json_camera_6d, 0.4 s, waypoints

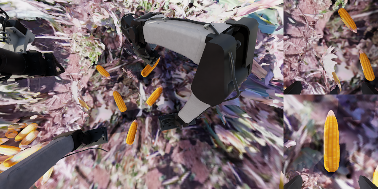R 40 -208 520, 25 -10 96, 76 63 -13, 78. L -330 -83 325, -12 -7 99, 98 -15 11, 82. Camera 715, 7 -26 -96
{"right": {"position": [0.040, -0.208, 0.520], "rotation": [0.599, -0.767, -0.231, 0.761, 0.635, -0.133], "gripper": 0.078}, "left": {"position": [-0.330, -0.083, 0.325], "rotation": [-0.144, -0.986, -0.085, 0.983, -0.152, 0.106], "gripper": 0.082}}

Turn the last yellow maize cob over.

{"done": true}
